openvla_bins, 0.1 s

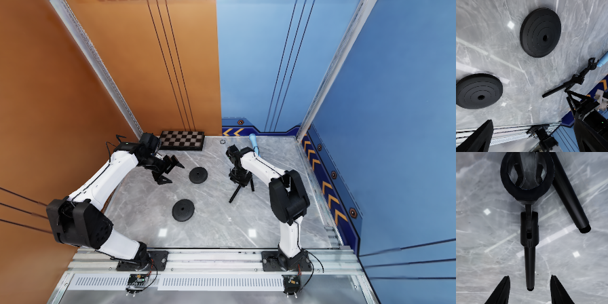R 61 169 801, 0 64 77, 84 41 -34, 42. L -247 104 714, 48 45 75, 65 -76 4, 86. Camera 796, 0 -64 -77

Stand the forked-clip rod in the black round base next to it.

127 133 132 128 128 128 112 128 128 128 128 129 128 234
